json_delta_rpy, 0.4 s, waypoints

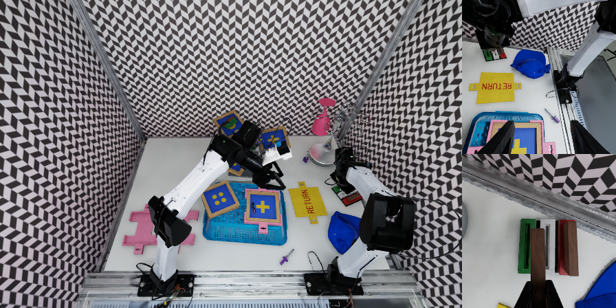R 362 -442 96, 22 -48 -85, -91 -41 -1, 13. L 252 -97 322, -26 -82 -51, -95 10 31, 60. Camera -107 58 905, 63 1 -78, -1 -100 -1

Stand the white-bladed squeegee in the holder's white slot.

{"right": {"position": {"x": -6.2, "y": -10.4, "z": -11.3}, "rotation": {"roll": 1.5, "pitch": 2.1, "yaw": -2.6}, "grip": 0.00}, "left": {"position": {"x": -0.1, "y": -0.1, "z": 0.1}, "grip": 0.64}}
